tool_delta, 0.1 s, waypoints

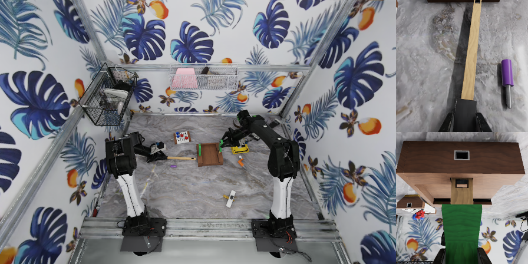R 143 774 543, -72 70 -5, 8 1 -100, 30. L -209 876 515, 76 64 6, 8 -1 -100, 21. Camera 907, 0 78 63, 100 0 0

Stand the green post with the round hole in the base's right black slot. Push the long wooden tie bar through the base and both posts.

R502499504500500499487 L500500500500501501488
